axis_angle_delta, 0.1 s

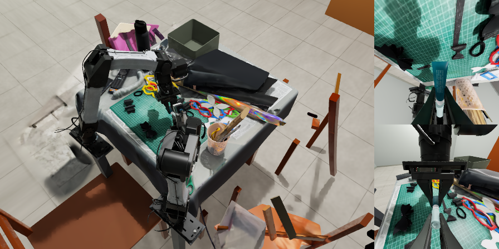R 284 3 121, 41 88 -23, 91 -42 -1, 15. L 307 51 103, -16 -33 -93, 90 -43 0, 17. Camera -228 -502 1060, 44 38 -81, 66 -75 0

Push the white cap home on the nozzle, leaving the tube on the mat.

right position: -0.2 0.2 -0.7; rotation: -0.63 0.76 0.16 1.8; gripper: 0.0
left position: -0.8 -1.6 0.9; rotation: -0.91 0.36 -0.21 4.3; gripper: 1.4
